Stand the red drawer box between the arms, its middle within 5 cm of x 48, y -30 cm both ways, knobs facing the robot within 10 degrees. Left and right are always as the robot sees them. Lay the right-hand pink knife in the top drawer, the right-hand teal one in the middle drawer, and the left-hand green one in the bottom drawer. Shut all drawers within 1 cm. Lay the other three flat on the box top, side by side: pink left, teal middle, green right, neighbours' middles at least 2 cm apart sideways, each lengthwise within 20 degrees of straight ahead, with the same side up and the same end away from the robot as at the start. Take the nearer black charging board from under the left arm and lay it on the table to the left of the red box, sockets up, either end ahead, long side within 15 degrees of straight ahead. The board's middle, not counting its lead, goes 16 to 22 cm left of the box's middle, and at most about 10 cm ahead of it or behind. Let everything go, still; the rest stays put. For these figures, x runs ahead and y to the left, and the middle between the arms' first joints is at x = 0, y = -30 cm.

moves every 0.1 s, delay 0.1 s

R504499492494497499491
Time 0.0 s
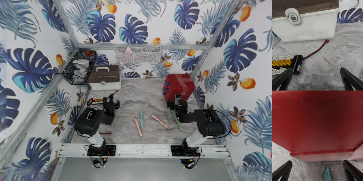C551 R586705382494545589600507503094 L444698381485531594598514511093

R509497484488494497491
R513494478483491496486
R512491477482488495491
R509496475479486495486
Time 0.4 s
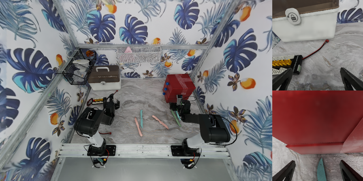C551 R590703378493553584600505505079 L444698381485531594598514511093

R507504470476485495491
R506505466475484494486
R506503465475484494491
R506500466477485494486
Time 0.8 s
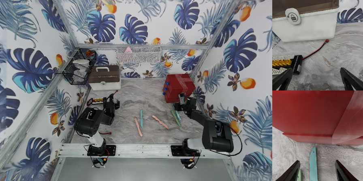C551 R595702372488569571599502515062 L444698381485531594598514511093

R505500468479486495491
R503500471483488496495
R500503477487490497495
R499506483491492498495
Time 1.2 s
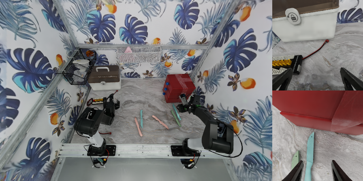C551 R598702366486581557597500524052 L444698381485531594598514511093

R499506489494494499500
R500506493496495500500
R501507495496496500500
R500507495496497500500
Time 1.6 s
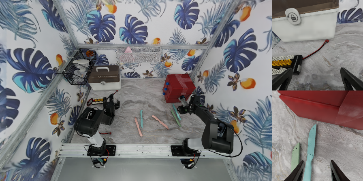C551 R598704361485585550596499529047 L444698381485531594598514511093

R499506496497497500500
R499503496498498500500
R499502497
R499502497
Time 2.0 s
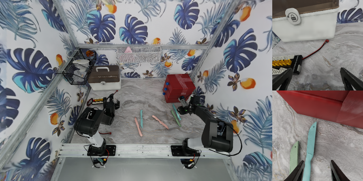C551 R598706361485586548595499531047 L444698381485531594598514511093

R499502497
R499502497
R499502497
R499502497
R499502497
R500501498
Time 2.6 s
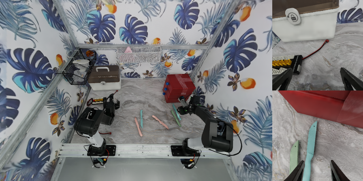C551 R598706361485587548595499531047 L444698381485531594598514511093

hold
hold
hold
hold
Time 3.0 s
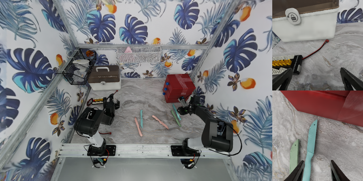C551 R598706360485587547595500532047 L444698381485531594598514511093

R493506506500503501500
R487513512500507501500
R486518515501509501500
R488520515502511500500
R497517512503510499500
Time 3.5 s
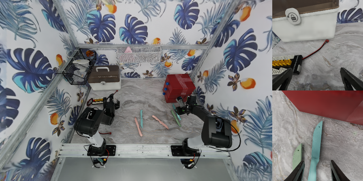C551 R594711362484588545596502529047 L444698381485531594598514511093

R502513511504508498500
R504511509504506498500
R503511508504504498500
R502507506503503498500
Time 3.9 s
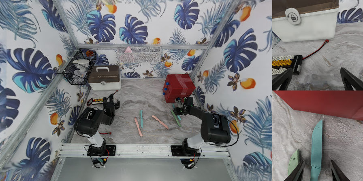C551 R593716363487588546597502524047 L444698381485531594598514511093

R501507502501503499500
R501507499499502499460
R500507497499502499460
R500507496498502499472
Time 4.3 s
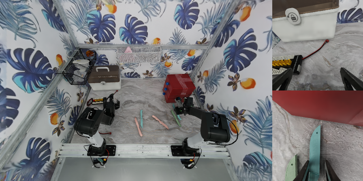C551 R594716365487586549597501524023 L444698381485531594598514511093

R500507496498502499483
R500507496498502499483
R500507496498502499483
R500507496
R501507496
R500507496
R500507496
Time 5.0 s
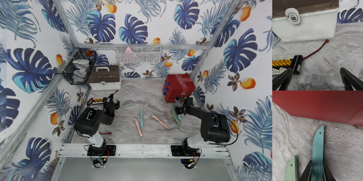C551 R594716365488586549597501523018 L444698381485531594598514511093

R502491492
R504475489
R512473477
R520472471
R524478471
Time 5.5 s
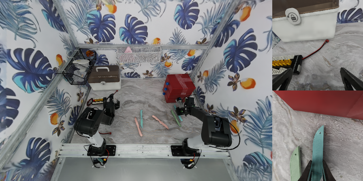C551 R595712361489588547598501521018 L444698381485531594598514511093

R521488464
R517494460499496501490
R515494462500495501490
R513500467501495500490
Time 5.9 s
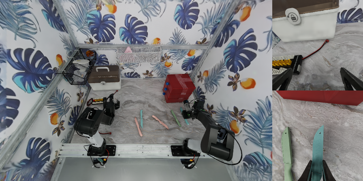C551 R605708350491588548598500517018 L444698381485531594598514511093

R509508472501494500490
R502515481501494501490
R498516492502494501490
R497512501504495500490
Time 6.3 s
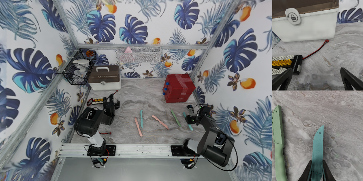C551 R609712341490589545598502518018 L444698381485531594598514511093

R499510506505496499490
R501503508505497499529
R500501506504498499529
R500499504503499499524
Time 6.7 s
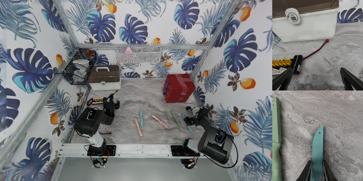C551 R608716341488588546598502521033 L444698381485531594598514511093

R500499503
R500498502
R500498502
R500498502
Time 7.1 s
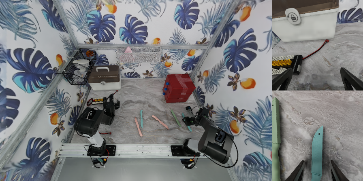C551 R608716341489588547598501521046 L444698381485531594598514511093

R499498502
R499498502
R500487501
R500475501
R500463502
R501455504
R500467502
R498482498
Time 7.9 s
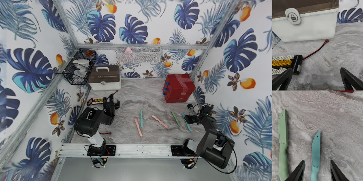C551 R609707342490587549598499521046 L444698381485531594598514511093

R496494496
R498494498
R499493501
R500492503
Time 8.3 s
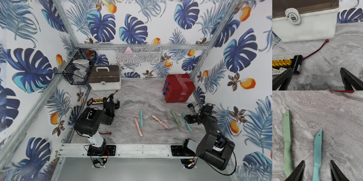C551 R608706341489588547598501521046 L444698381485531594598514511093

R500492503
R501492503
R501492503
R501492504
R500492504
R501492504
R501492504
R501492503
R501492504
R501492504
R501492504
R501492504
R501492504
R501492503
R501493503
R500495502
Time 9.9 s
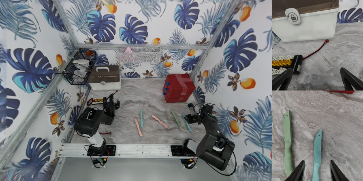C551 R608705341489588547598501521046 L444698381485531594598514511093

R499496501
R499497501
R500497501
R495490489502499499516
R490483477502499497516
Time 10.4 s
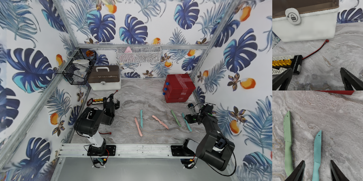C551 R608704341489587547598501521049 L444698381485531594598514511093

R486479468502499496509
R476484479502499491500
R468493492500500486500
R474503498498501489500
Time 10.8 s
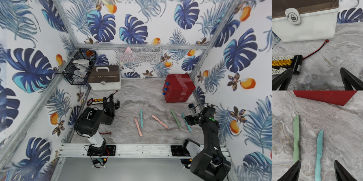C551 R603694337495583555596490525061 L444698381485531594598514511093

R484503507499507486500
R493500515502513482500
R492498517503510483500
R495491525508512481500
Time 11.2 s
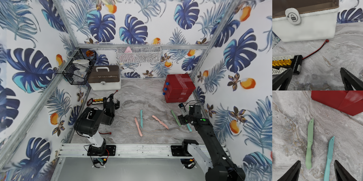C551 R590694338501584554591477534061 L444698381485531594598514511093

R497484532512513479500
R495481531513510482500
R492477535516510482500
R492475536517510480500
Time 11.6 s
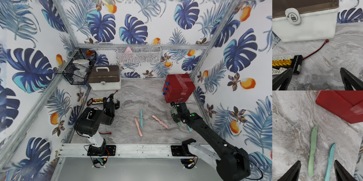C551 R585695344517582554586461533061 L444698381485531594598514511093

R492477532515508483500
R490476534515508482500
R491474535516508481500
R492478531514507483500
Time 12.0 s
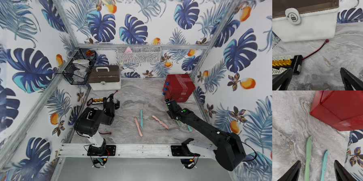C551 R580691351530575559579446529061 L444698381485531594598514511093

R490478532514505482496
R490475534515505480500
R491477529513504483500
R490476532513503481500
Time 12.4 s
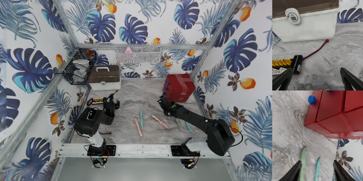C551 R574687361544563565567429524058 L444698381485531594598514511093

R492474533513503478500
R493477529512503481500
R492477531512502479500
R493474533512502477500
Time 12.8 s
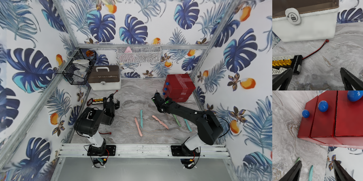C551 R569683370552550569554418519058 L444698381485531594598514511093

R494476530511502480500
R494475533511502479500
R495473535510502477500
R496475531510502480500
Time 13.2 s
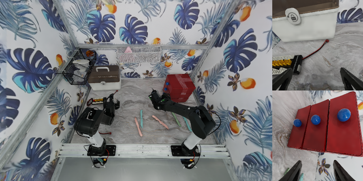C551 R566679380559536572538409515058 L444698381485531594598514511093

R496474533510503479494
R498472535511504478494
R500475531510504481500
R502477528509504484500
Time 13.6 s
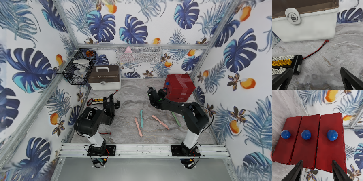C551 R563675390562520576518402511053 L444698381485531594598514511093

R505476524509504487500
R506479521508505489500
R507484518507505490500
R505486512507505494500
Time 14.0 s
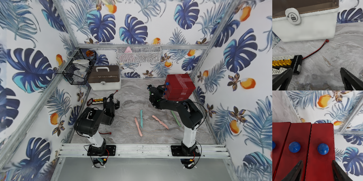C551 R563671399563508577503400508053 L444698381485531594598514511093

R507486509507504498500
R509488506506504500500
R511492506505504501500
R510497507504503501500
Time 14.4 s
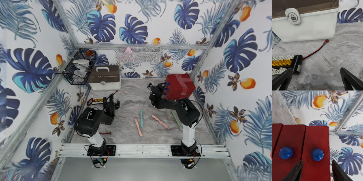C551 R564669402564502576498400505053 L444698381485531594598514511093

R509500508503502502500
R508501508503501502500
R506501507503501502500
R504502505502501501500
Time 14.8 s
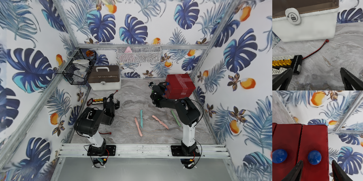C551 R567667404566501575498400504053 L444698381485531594598514511093

R502503503
R501503502
R501503501502502501500
R502503501502502502500
R502502501503502502500
R501502501503501502500
R501502501503501502500
R502502501503502502500
R502502501502502502500
R502502501503502502500
R502503501502502502500
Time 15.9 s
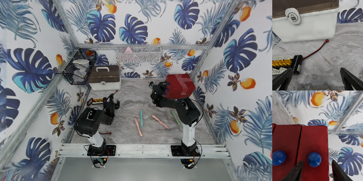C551 R567667404566501575498400504053 L444698381485531594598514511093

R502503501502501502500
R502503501502501502500
R502503501502502502500
R502503500502502502500
R502503500503502502500
R502503500503502502500
R502503501503502502500
R502503501503501502500
R502503501503501502500
R502503501503501502500
R502502500503502502500
R502502500503502502500
R502503500503502502500
R505505502503501502500
R508508505503500502500
R511508507503500502500
R512508508
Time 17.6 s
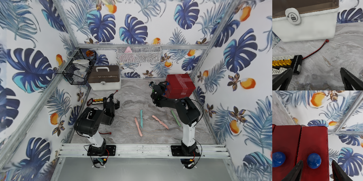C551 R567667405565501576498400504053 L444698381485531594598514511093

R510507508
R509506508
R506505506
R504503504503501502500
